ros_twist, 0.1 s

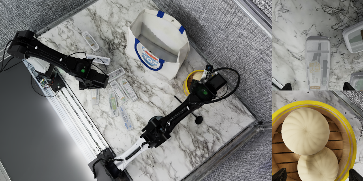R 595 -254 107, 45 15 -88, 59 -79 16, 78. L 153 92 69, -1 1 -100, 86 -51 -1, 66. Camera 146 -298 1167, 15 21 -97, 81 -59 0

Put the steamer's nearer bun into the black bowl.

right_twist: {linear: {x: -0.001, y: 0.004, z: -0.073}, angular: {x: 0.00, y: 0.10, z: 0.07}}
right_gripper: {position: 0.079}
left_twist: {linear: {x: -0.005, y: -0.002, z: -0.066}, angular: {x: 0.00, y: 0.00, z: 0.00}}
left_gripper: {position: 0.066}
